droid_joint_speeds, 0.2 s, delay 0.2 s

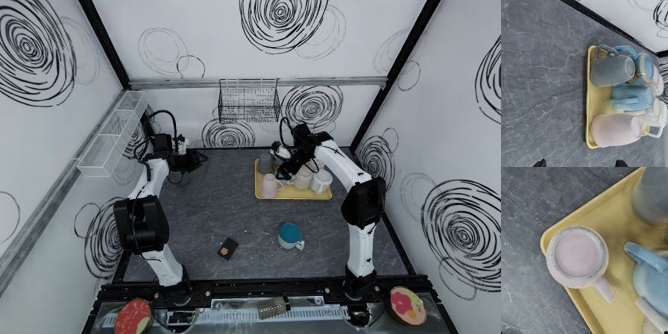R joints 19 120 116 -68 -20 -30, 429 -91 183, 18 42 -89, 81 -57 -11, 94. L joints 8 102 86 -37 43 -21, 461 257 223, 55 -61 -57, -1 -68 73, 40. Camera -131 69 875, 65 -2 -76, -3 -100 0

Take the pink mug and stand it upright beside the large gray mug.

[0.00, 0.00, -0.02, 0.01, 0.00, 0.00, 0.00, 0.00, 0.00, 0.00, 0.00, 0.00, 0.00, 0.58]
